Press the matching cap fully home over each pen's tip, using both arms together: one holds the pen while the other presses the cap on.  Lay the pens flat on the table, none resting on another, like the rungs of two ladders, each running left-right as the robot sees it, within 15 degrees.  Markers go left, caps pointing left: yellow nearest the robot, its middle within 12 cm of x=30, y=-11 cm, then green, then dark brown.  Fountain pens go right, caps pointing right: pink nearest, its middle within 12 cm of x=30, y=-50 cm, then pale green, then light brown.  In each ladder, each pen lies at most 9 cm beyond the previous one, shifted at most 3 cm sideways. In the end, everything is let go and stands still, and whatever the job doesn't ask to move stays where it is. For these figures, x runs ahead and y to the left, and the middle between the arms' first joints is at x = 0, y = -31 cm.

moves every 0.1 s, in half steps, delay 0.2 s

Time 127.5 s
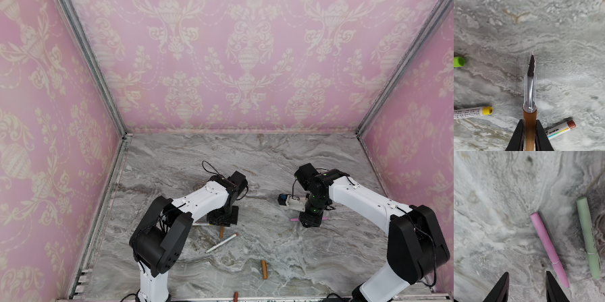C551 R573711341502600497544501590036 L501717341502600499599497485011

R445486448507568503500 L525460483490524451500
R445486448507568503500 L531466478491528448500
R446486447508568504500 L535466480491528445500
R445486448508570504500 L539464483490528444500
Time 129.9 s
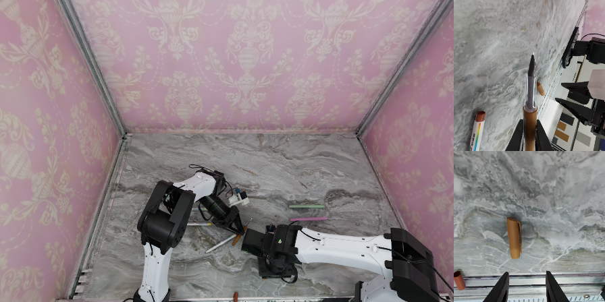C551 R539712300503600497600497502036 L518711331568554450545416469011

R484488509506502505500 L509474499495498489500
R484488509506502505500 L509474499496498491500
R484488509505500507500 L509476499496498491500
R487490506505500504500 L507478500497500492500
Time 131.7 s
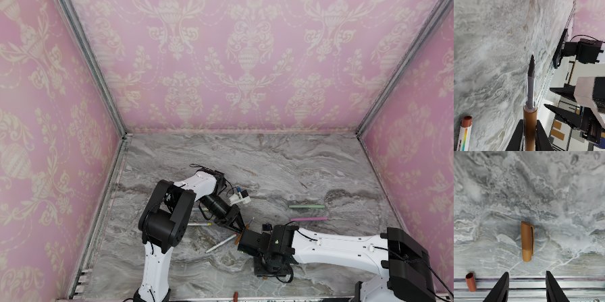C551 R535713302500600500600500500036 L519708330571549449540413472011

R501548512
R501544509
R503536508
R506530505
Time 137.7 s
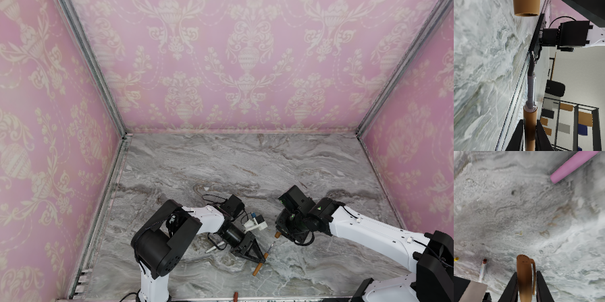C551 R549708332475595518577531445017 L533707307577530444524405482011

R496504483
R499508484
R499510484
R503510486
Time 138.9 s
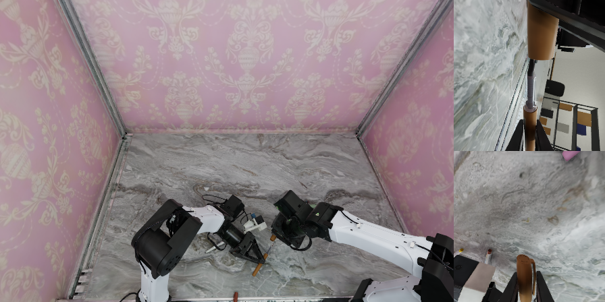C551 R545706329472594520576534445017 L533707307577531443525405483011

R515514490495500493500
R513512491495500493500
R513510491495500493500
R511508492495500493500
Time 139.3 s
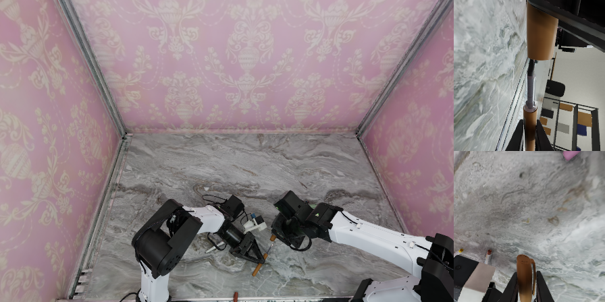C551 R545707329472594520576534445017 L533708307576531444526405483011

R511508492497500495500
R511508492497500495500
R511508492497500495500
R510508493497500495500
R510508493497500495500 L500496500
R510506493 L500496500
R510506493 L500496500
R508506494 L500496500
R508506494
R507504495
R507504495
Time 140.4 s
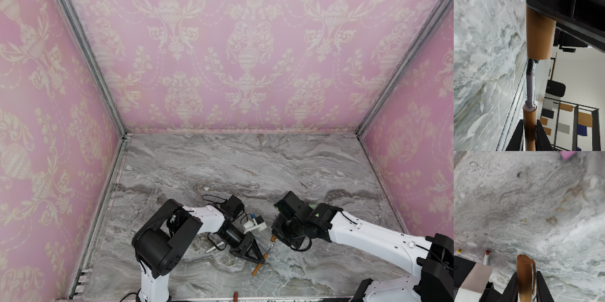C551 R545707329473594519577534445017 L532708307576531444526405482011

R507504495
R507504495
R505504497
R505504497
R505504497
R505504497
R505504497
R505504497
R505504497
R503504498
R503504498 L501496502
R503504498
R503504498
R503504498
R503502498
R504502499
R504502499
R505502504
R506502505
R506502505 L502496499
R505504507 L502494499
R482494513501498509500
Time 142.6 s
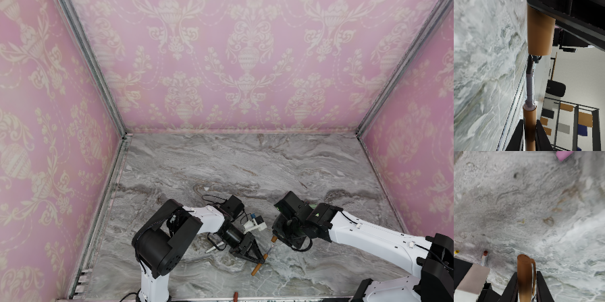C551 R547708328476595518577530444017 L533707307577531444525405482011

R447472539514500524500 L499514491495500511500
R430462551522500531500 L497524485491500516500
R426460551524500534500 L496526483490500517500
R424460552524502534500 L494526485491500518500
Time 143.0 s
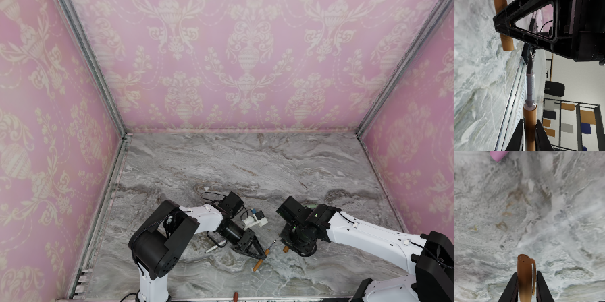C551 R556713322489599508581513443017 L533704309579527445518404479011

R423460551524502534500 L492526489491500516500
R422458552524502534500 L495524489493500515500
R422458552524502534500 L496522491495500513500
R426458554524502534500 L498520494497500509500
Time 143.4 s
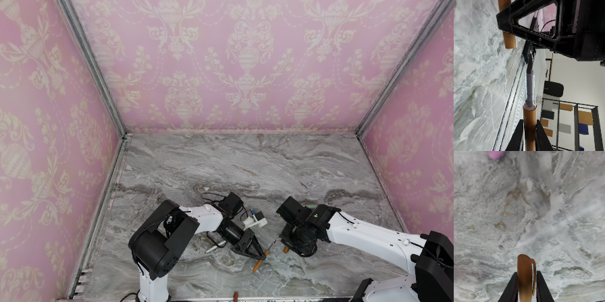C551 R556713322489599508581513443017 L533704308579527445520404481011

R424458555524504534500 L498516497497500507500
R424458555524504534500 L497510499
R424458555524504534500
R427458556524502534500
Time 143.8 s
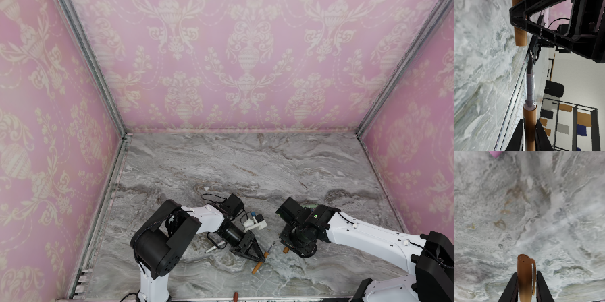C551 R556713321489599507581513443017 L533706307577530444525405483011

R430462553523502533500
R441470545519500528500
R456476538518500522500
R466482528514500517500
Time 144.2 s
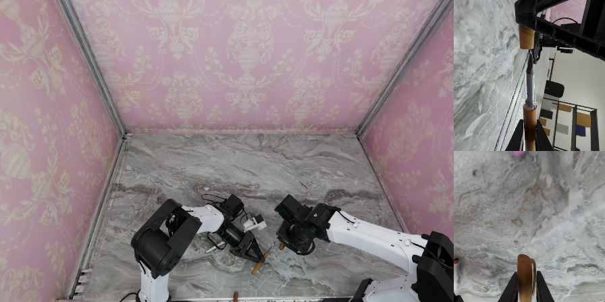C551 R551711324483598511579520443017 L533707307577530444526405483011

R475486524512500514500
R478488520511500512500
R478488520511500512500
R479488519510500510500
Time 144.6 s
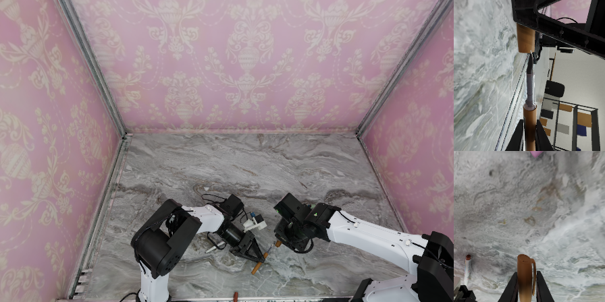C551 R549710326480597513579524443017 L532707307577530444525405483011

R483490517510500510500
R484490516508500509500 L501498494
R486490515507500507500 L501500494
R488488511506500505500 L499500496
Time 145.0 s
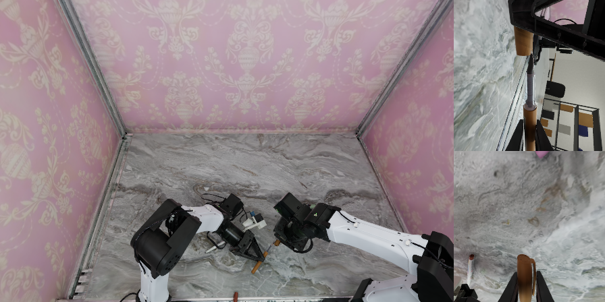C551 R548710326478597515578526443017 L532707308578530445524405482011

R490490510506500505500 L499500496
R491490508505500504500 L499502496
R493492507 L501502497
R495494506
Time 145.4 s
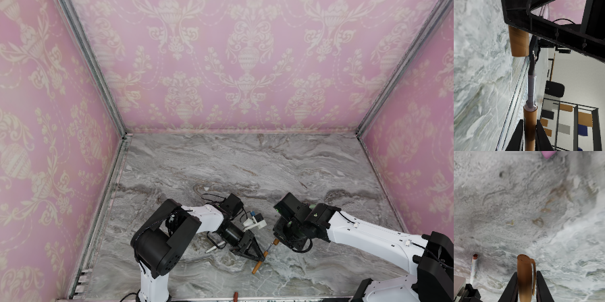C551 R548710327477596516578528444017 L533706308578529445523404482011

R495494506
R495494506 L501502497
R496494505 L499504496
R496494505 L499504496
R496496505 L499504496
R495496503 L499504496
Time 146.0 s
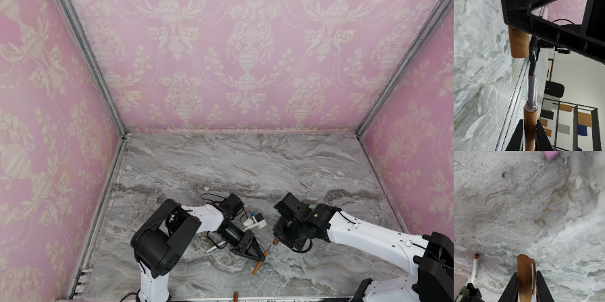C551 R547709327477596517578529444017 L533706308578529445523404482011

R495496503 L501502497
R495496503 L498504497
R495496503 L498502497
R495496503 L498504497
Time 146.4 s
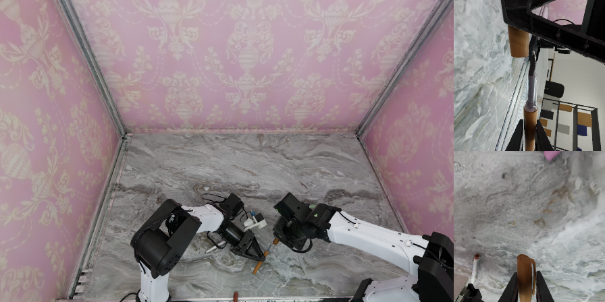C551 R547709327477596517578529444017 L533706308578529444523404482011

R495496503 L498504497
R495496503 L499502498
R495496503 L499502498
R497496507
R502496510 L499504498
R502494510 L499504498
R502492510 L499506498
R501492512 L499508498
R500490510 L499508498
R498490508 L499508498
R499492506 L497508499
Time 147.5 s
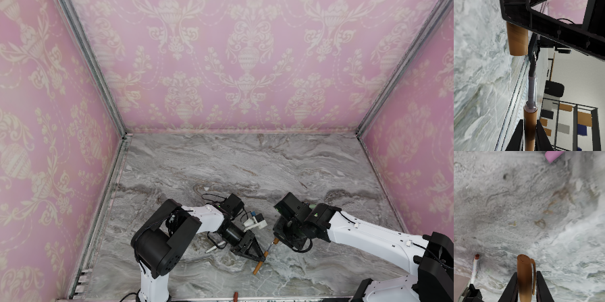C551 R548709328477596517578529445017 L533706308578529444523404482011

R497492502 L496508498
R496492501 L496510498
R498492501 L496508498
R498492501 L496508498
R498494501 L497508499
R498494501 L497508499
R498494501 L497508499
R498494501 L497508499
R500496500 L497508499
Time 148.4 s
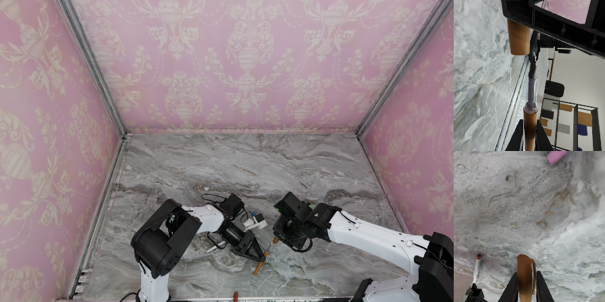C551 R547709328476596518578530445017 L533706308578529444523404482011

L497508499
L497506499
R502502496 L498506501
R518520480490498492500 L504494512504498495500
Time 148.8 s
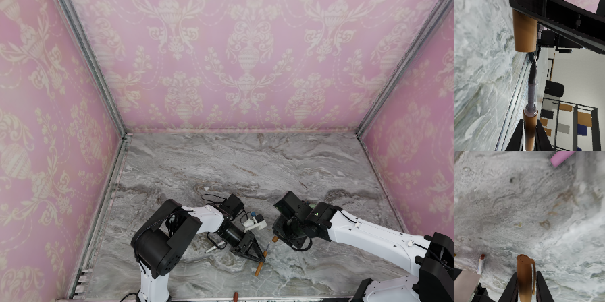C551 R546707330474594520576533445017 L532707307577530444525405483011

R546558458478498476500 L506482520506496488500
R555568452475498471500 L508480519505498487500
R551560457478498472500 L507480514506498488500
R542544466481498476500 L505482511505500489500
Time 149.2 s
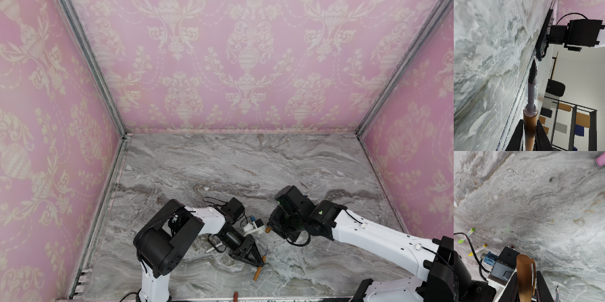C551 R541701333465590526573544447017 L532710305575533443530406485011

R532528476487498482500 L504482509503500491500
R525516483492500489500 L503482505502500492500
R518508490494500492500 L504484502502502492500
R511504495 L504484502503502493500
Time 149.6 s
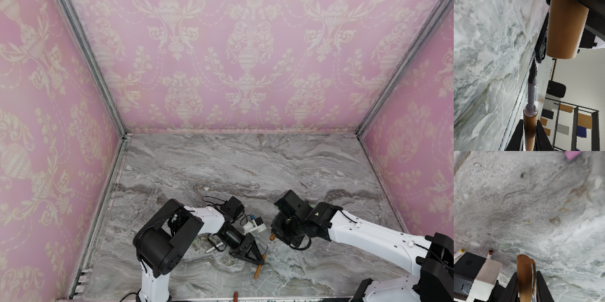C551 R545707329472594519576534445017 L532710306576533444528406484011

R506502498 L506484501503502493500
L504486502501502494500
R497498507 L502492499
R496498508
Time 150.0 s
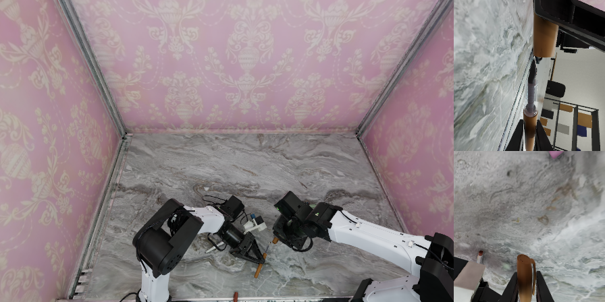C551 R547708327475596516578529445017 L533708307577531444526405483011

R493496507 L499502496
R493496507 L498504497
R493496507 L498504497
R493496507 L497504499
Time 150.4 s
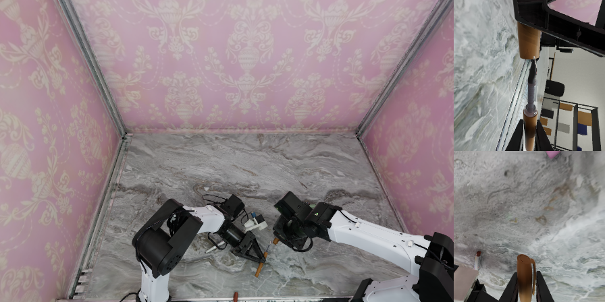C551 R547708327476596516578529444017 L533707307577530444524404482011

R493496507 L497504499
R493496505 L497506499
R493494505 L500504500
R493494505 L500504500
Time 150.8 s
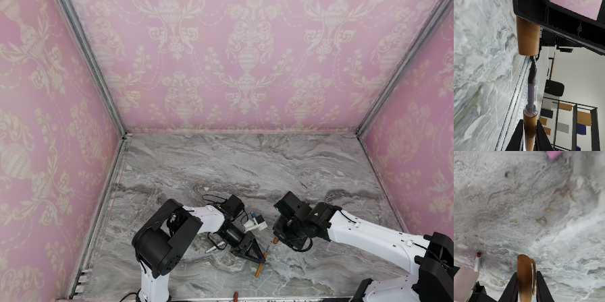C551 R547708327476596516578529444017 L533707307577530443524404483011

R493494505 L500504500
R492496498 L498504501
R491496494 L498504501
R488496489 L499504503
R486498483 L502504503
R484496480 L509504513
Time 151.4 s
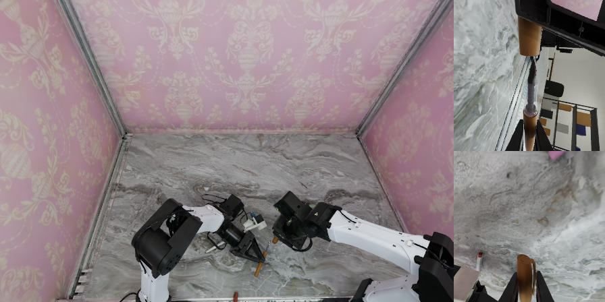C551 R547708328476596517578530444017 L533707307577530444525405483011

R484496480 L518504522
R489496484 L521506527
R490498482 L524510532
R473496461489492512500 L534510545507488495500
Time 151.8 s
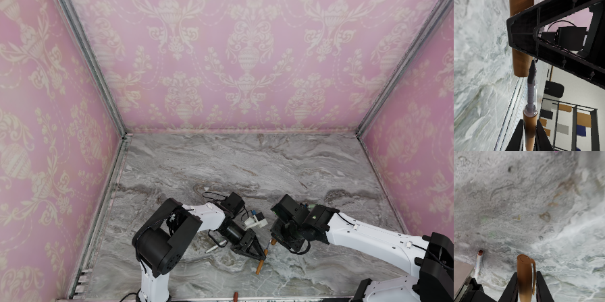C551 R546708327477596519577530444017 L534706309577530444525405483011

R461496444479488519500 L539512553508476494500
R445496424468484527500 L547512565513466491500
R428492406459478536500 L558504584522460490500
R424486412460478537500 L553500583528464491500
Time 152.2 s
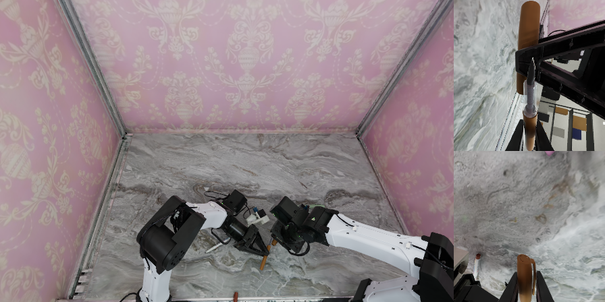C551 R546709326480596520577528442017 L537707312579528446526404488011

R420480417463476538500 L547496585533470492500
R424476433472478537500 L535494568530478491500
R429476440475478534500 L531494559530482491500
R443476459485482527500 L516494537531496493500
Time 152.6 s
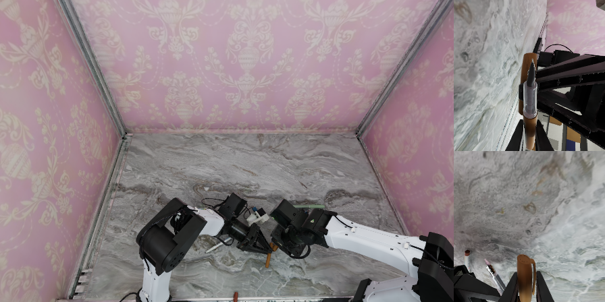C551 R546711322479597514576525440017 L540708315584526453527404495011

R454476476493484522500 L505496521530508494500
R462476487498486518500 L497496509527514496500
R462476487500486517500 L497498509524512496500
R472476495502488513500 L493498497517514493500
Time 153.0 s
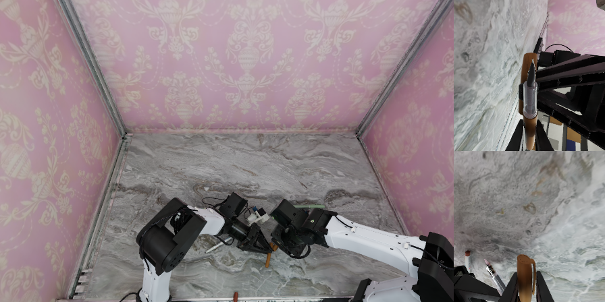C551 R546711322479597514576525440017 L539708315583528452528404492011

R481478501506492508500 L492498491513516494500
R489480505508494504500 L491500487507516495500
R494482509508496502500 L490502482502516496500
R496482512510496500500 L490506478498516497500
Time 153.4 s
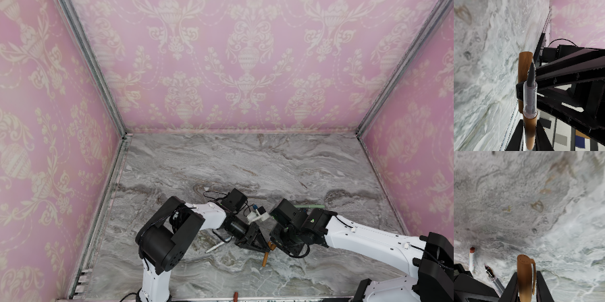C551 R545710323476596514576528442017 L538707315581531450528405485011

R501482519513498498500 L487508475496516498500
R503482522515500497500 L486508473494514499500
R507482524515500497500 L485508471492514498500
R505482521513500498500 L490508475492510498500
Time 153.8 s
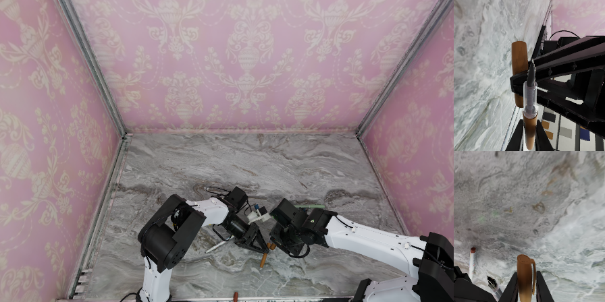C551 R545710323477596516577528443017 L536706314577533446526406480011

R503484515510500498500 L495508482492508498500
R501484512509500499500 L497506485492504498500
R500484510507500500500 L500506490492504498500
R501484509506500501500 L502506492492502498500
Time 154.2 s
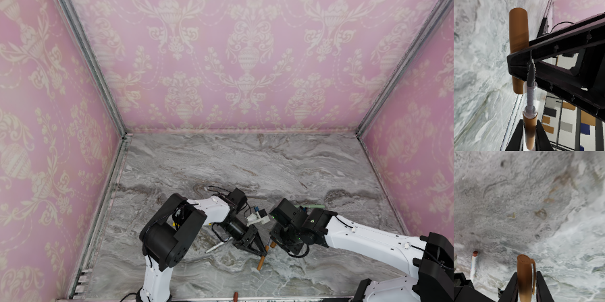C551 R545710325478596519577529443017 L535707312575533443526406480011

R500484507506500501500 L502506492492502496500
R499484506 L502506492493502497500
R496484505 L502504492494502499500
R499490503 L501502494
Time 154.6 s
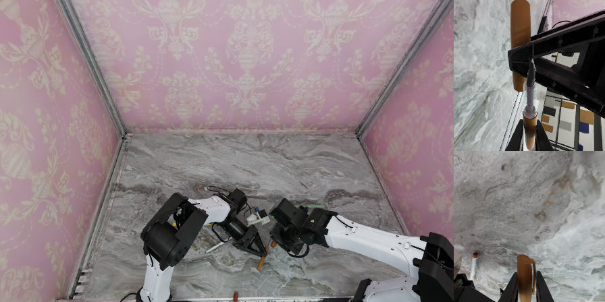C551 R545709326479596520577529444017 L535707312575532442525405481011

R500494500 L501504497
R497496499 L501506497
R497496499 L499506498
R497498499 L500506500
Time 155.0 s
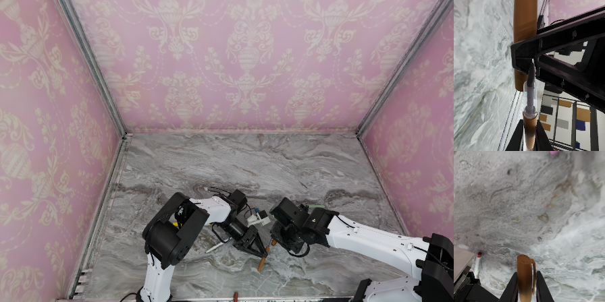C551 R546708326479595522578530444017 L535706311575529441523404483011

R496496501 L500506500
R496498501 L500506500
R496498501 L498506501
R496498501 L498506501
R496498501 L498506501
R496498501 L498506501
R499498506 L494506495501498502500
R502498510498498504500 L490506490
R506498515 L487506485501496502500
R507496517496498505500 L484504480501494504500
R504496519497496507500 L484498480503494501500
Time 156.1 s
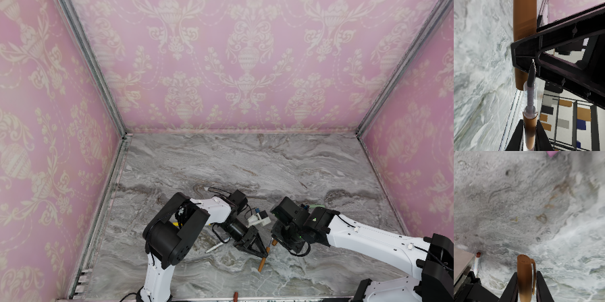C551 R547708326479596520578529444017 L535707311575529441523404482011

R511508505494496499500 L494478495509494492500
R522524490490494492500 L500470507513494486500
R524530481486494490500 L501472509511494488500
R524530481488496489500 L500474507509494489500
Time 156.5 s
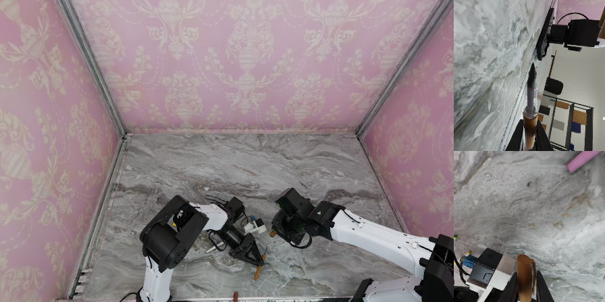C551 R545704332471593524575537445017 L532711306574531441529405487011

R524530481488498489500 L500474507509496489500
R521530481489498488500 L501474509509498489500
R521530481489498488500 L501474509509498489500
R522530480489498488500 L501474509509498489500
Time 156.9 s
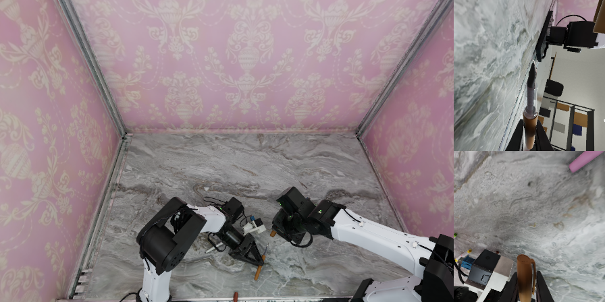C551 R545704332470593522575537446017 L532711306575531442529405487011

R521528481489498488500 L500476507508498490500
R522528482489500488500 L501484504505498494500
R520526484490500490500 L498494501
R517522486492500491500
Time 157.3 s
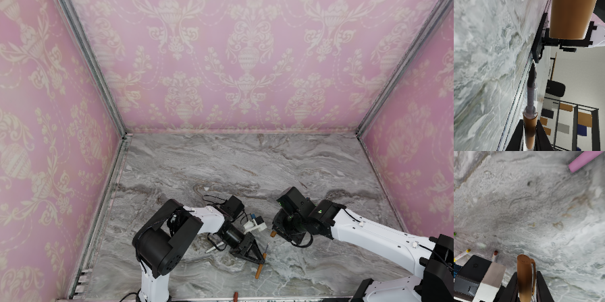C551 R545705332471593521576536446017 L533708307577531444526405482011

R510514490494500495500
R502504496
hold
hold
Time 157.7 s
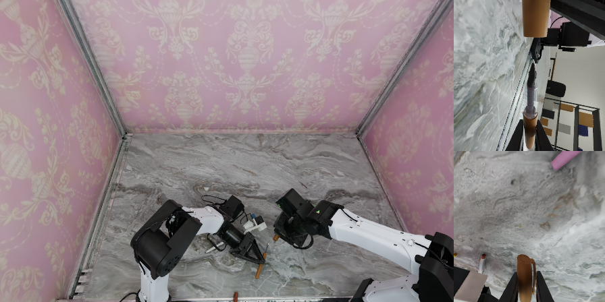C551 R548708330475595518578531445017 L532708306577531444525405482011

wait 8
R498498504508500509500 L502498499496510501500
R498498504514500517500 L502498496492518503500
R497498502520500525500 L505498497491526504500
R493488507523500530500 L499506488489530508500
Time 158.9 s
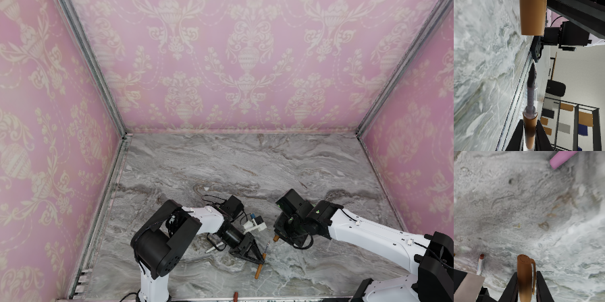C551 R548709329475595517578531445017 L533707307576531443525405482011

R486480515521500527500 L494508485487524509500
R484480519516500520500 L491508484489516508500
R485484517512500514500 L490506485490510507500
R489488512510500510500 L494508487493506507500
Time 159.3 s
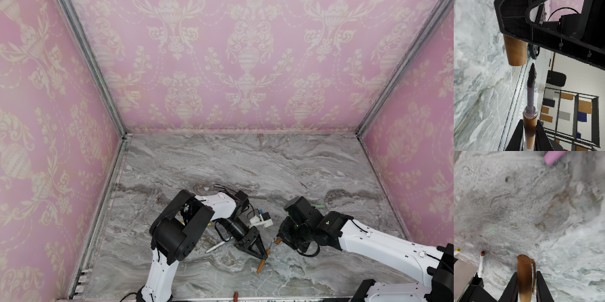C551 R549710328466591523574541447017 L535706309570530435523405480011

R494490509507500507500 L497510492495504506500
R495490506507500507500 L498512494495504506500
R496490508506500505500 L498512494495504506500
R496492505505500504500 L498512494495504506500
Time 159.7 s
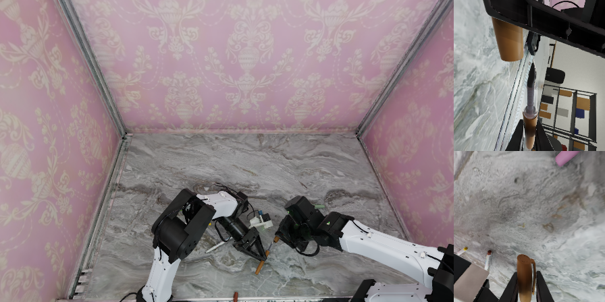C551 R548709329463590525573544448017 L534706308568530433523404481011

R495494506 L499512496496502505500
R495492506 L497512495496502505500
R493490507 L498510497
R493490507 L498508497
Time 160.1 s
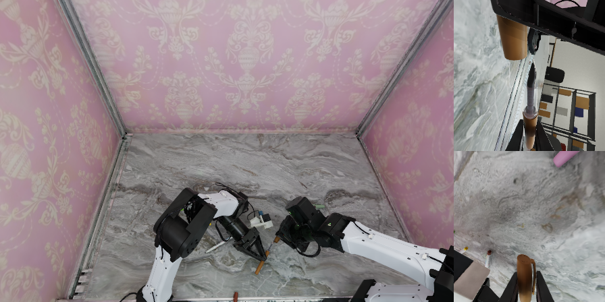C551 R548709329463589525573545448017 L534706308567529432523404482011

R491490508 L498508497
R491488508 L497508495
R491490508 L498506497
R493490507 L498506497
